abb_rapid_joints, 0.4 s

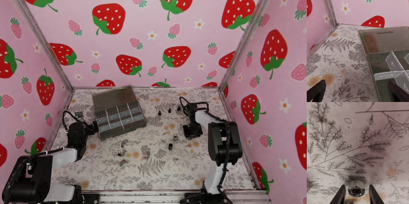R joints 6 109 70 -52 0 2, 329 -277 20, -1 0 -100, 5 -100 0, 38. L joints -1 83 24 35 -13 -4, 383 332 105, 90 20 -39, 21 -98 -2, 95. Camera -106 -53 892, 63 -1 -78, -1 -100 0
T_ROB_R: MoveAbsJ [5.6,109.1,69.9,-51.7,0.1,2.0], vmax, fine, tool0;
T_ROB_R: g_MoveTo 38.1;
T_ROB_L: MoveAbsJ [-1.5,83.4,24.1,35.1,-13.1,-3.8], vmax, fine, tool0;
T_ROB_L: g_MoveTo 95.0;

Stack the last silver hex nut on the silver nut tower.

T_ROB_R: MoveAbsJ [5.6,109.2,69.3,-51.1,0.1,0.7], vmax, fine, tool0;
T_ROB_R: g_MoveTo 39.3;
